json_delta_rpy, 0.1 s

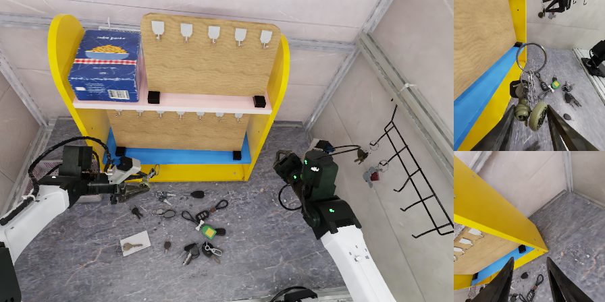R 373 -282 295, 89 -1 -46, -30 -77 -57, 49. L 357 123 187, 20 -91 -37, -98 -22 1, 46. Camera 1 2 861, 57 -16 -81, -9 -99 14

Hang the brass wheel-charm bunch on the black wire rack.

{"right": {"position": {"x": 1.8, "y": 19.5, "z": 4.0}, "rotation": {"roll": 0.2, "pitch": -4.0, "yaw": 5.7}, "grip": 0.58}, "left": {"position": {"x": -8.3, "y": -22.4, "z": 5.5}, "rotation": {"roll": -2.0, "pitch": 0.7, "yaw": -3.6}, "grip": 0.38}}
